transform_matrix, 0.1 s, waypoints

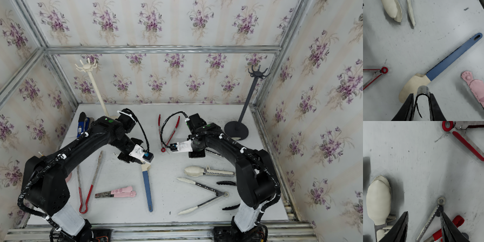R 342 -129 105, 27 17 -95, 95 9 29, 42. L 270 95 153, -6 -40 -92, -87 47 -15, 21. Camera -136 -58 891, 65 -2 -76, -2 -100 2
right matrix: -0.134 0.954 0.267 0.342 0.981 0.089 0.174 -0.129 0.142 0.285 -0.948 0.105; gripper: 0.042
left matrix: -0.486 -0.872 -0.055 0.270 -0.790 0.465 -0.399 0.095 0.373 -0.150 -0.916 0.153; gripper: 0.021

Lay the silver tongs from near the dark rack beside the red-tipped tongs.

right matrix: -0.128 0.960 0.250 0.354 0.988 0.100 0.120 -0.164 0.090 0.262 -0.961 0.109
left matrix: -0.576 -0.815 -0.057 0.267 -0.763 0.562 -0.319 0.088 0.292 -0.140 -0.946 0.136; gripper: 0.000
